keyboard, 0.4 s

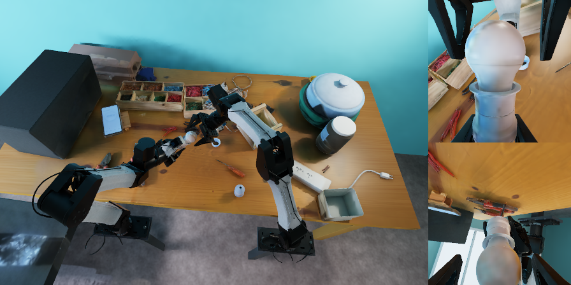R -69 779 484, -74 64 -20, 42 20 -89, 78. L -127 826 466, 63 39 67, 55 38 -74, 40. Camera 935, 2 86 50, 100 -2 0

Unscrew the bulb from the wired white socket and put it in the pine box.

R> x13 L> x10
